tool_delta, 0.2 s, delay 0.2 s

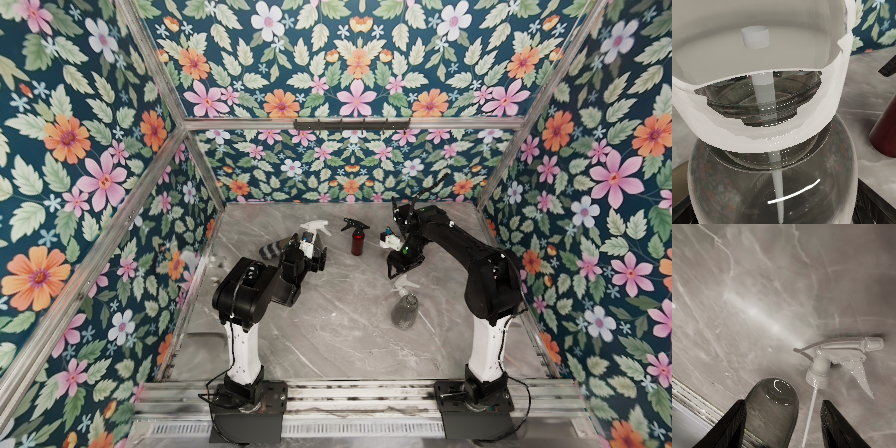R 197 792 445, -24 95 -18, 82 30 50, 51. L -85 822 570, 29 30 91, 95 6 -32, 88. Camera 903, 0 77 64, 100 0 0

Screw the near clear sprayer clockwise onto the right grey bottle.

R495500500501498502501 L522501499499508500501
